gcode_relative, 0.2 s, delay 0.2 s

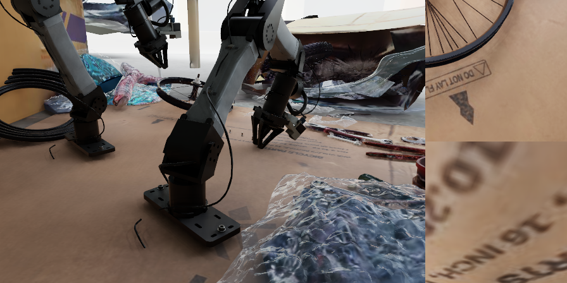R 358 -71 14, -34 14 -93, -38 -92 0, 29. L 275 275 201, 48 0 -88, -1 -100 0, 25. Camera -290 -638 321, 61 72 -34, 76 -65 0

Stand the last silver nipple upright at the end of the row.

T1 G91 G1 X0.0 Y0.0 Z0.0 A0.2 B0.3 C-0.1 S20.0
T2 G91 G1 X0.0 Y0.0 Z0.0 A0.0 B0.0 C0.0 S26.3
